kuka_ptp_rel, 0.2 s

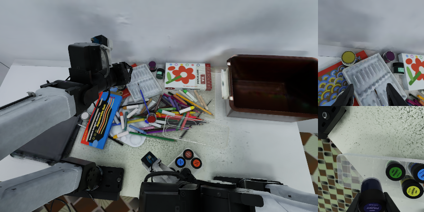R joints 91 68 41 -47 -1 43, -8 -5 85, -3 28 -96, 74 -64 -21, 34. L joints -7 77 34 2 7 -18, 357 175 104, 72 -21 -66, 0 -95 30, 49. Camera 50 2 557, 36 8 -93, 8 -100 -5

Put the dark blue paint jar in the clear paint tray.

R: PTP_REL {A1 0.00, A2 0.05, A3 0.10, A4 -0.15, A5 0.03, A6 -0.05}
R: GRIP(23.5)
L: PTP_REL {A1 -0.45, A2 4.57, A3 -4.30, A4 11.72, A5 -5.17, A6 4.90}
L: GRIP(50.5)
